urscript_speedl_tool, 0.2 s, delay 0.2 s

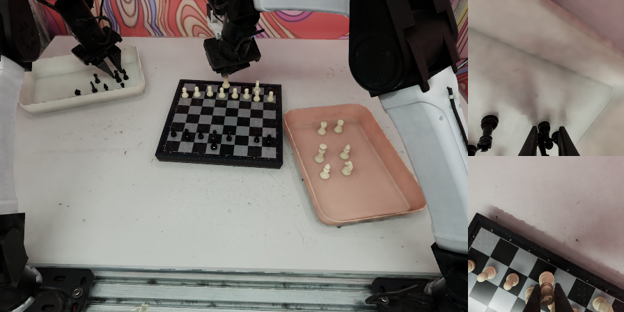R -17 410 608, -18 88 44, 92 0 38, 13. L -299 459 683, 17 97 17, 69 -24 68, 17. Camera 483, 0 75 66, 100 0 0

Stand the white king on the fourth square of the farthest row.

speedl(in_tool([-0.001, 0.000, 0.003, 0.00, 0.00, 0.00]), a=5) # right
rq_move(232) # right
speedl(in_tool([0.000, 0.000, 0.000, 0.00, 0.00, 0.00]), a=5) # left
rq_move(209) # left
